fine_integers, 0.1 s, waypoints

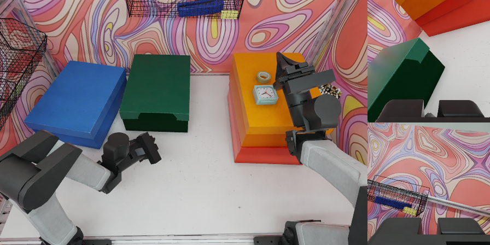R 411 -264 370, 85 23 48, 12 -96 25, 0. L 353 106 56, 71 -64 -30, -65 -44 -62, 0. Camera -110 3 768, 60 -1 -80, -2 -100 1
41076,-26413,36993,15273,4341,26840,0,35277,10639,5610,18974,-16585,18515,0

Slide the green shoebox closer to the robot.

40969,-24906,35787,15669,4155,25559,0,35134,12429,5321,19040,-17520,18631,0
